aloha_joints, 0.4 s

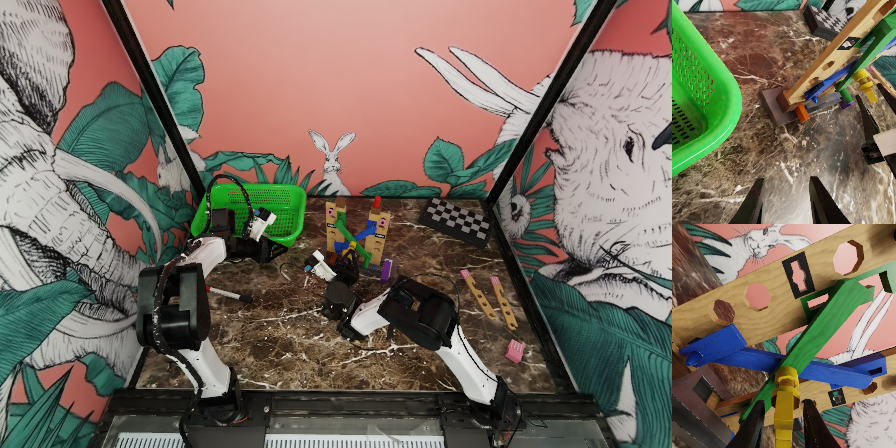R joints 59 133 65 75 73 -75, 382 11 130, 96 -27 2, -12 -35 93, 27. L joints 7 100 64 -25 52 23, 398 216 142, 38 -76 -53, -63 -63 45, 32. Camera -122 54 879, 64 0 -77, 1 -100 1
[0.122, 1.745, 1.116, -0.435, 0.912, 0.405, 0.34, 1.036, 2.327, 1.143, 1.311, 1.281, -1.312, 0.29]

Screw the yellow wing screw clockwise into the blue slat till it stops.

[0.122, 1.745, 1.116, -0.435, 0.912, 0.405, 0.34, 1.034, 2.327, 1.143, 1.339, 1.271, -1.313, 0.06]
